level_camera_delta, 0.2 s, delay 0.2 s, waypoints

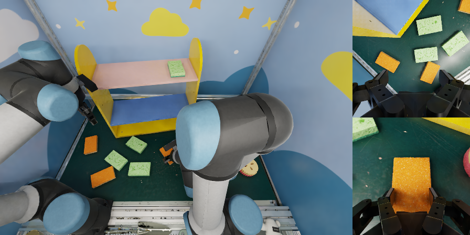R -20 780 349, -30 86 41, 81 0 59, 55. L -368 472 381, 0 100 2, 77 1 -64, 85. Camera 800, 1 78 63, 100 -2 0

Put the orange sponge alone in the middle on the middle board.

R500500501500501500460 L500500500
